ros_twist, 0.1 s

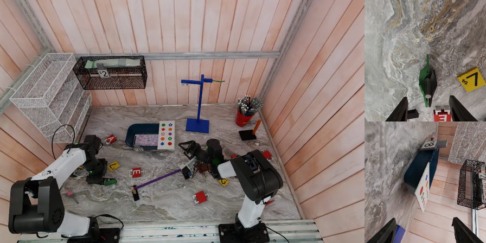R 357 -70 105, 53 80 -29, 5 31 95, 73. L 236 312 70, -1 0 -100, 100 8 -1, 54. Camera -114 -51 893, 64 -2 -77, -3 -100 0

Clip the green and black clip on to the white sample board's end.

right_twist: {linear: {x: 0.018, y: 0.027, z: 0.002}, angular: {x: 0.01, y: -0.03, z: 0.02}}
right_gripper: {position: 0.073}
left_twist: {linear: {x: 0.000, y: 0.000, z: 0.000}, angular: {x: 0.00, y: 0.00, z: 0.00}}
left_gripper: {position: 0.054}
